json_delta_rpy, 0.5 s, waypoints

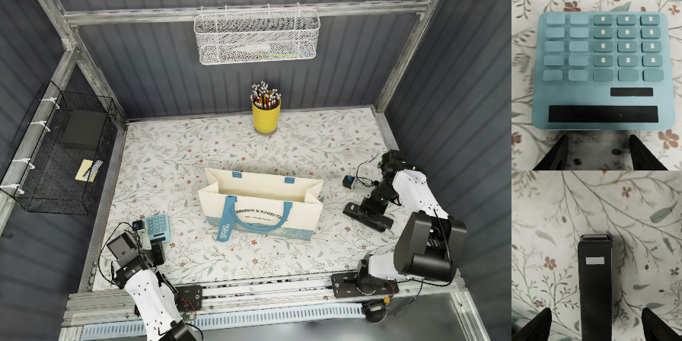R 224 -355 79, 7 9 -99, 79 -61 0, 79. L 155 374 14, 52 11 -85, 19 -98 -1, 56. Camera -145 40 946, 53 -3 -85, -8 -100 -1

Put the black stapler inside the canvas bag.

{"left": {"position": {"x": 5.3, "y": 1.6, "z": -0.1}, "rotation": {"roll": 0.3, "pitch": -1.5, "yaw": -0.2}}}
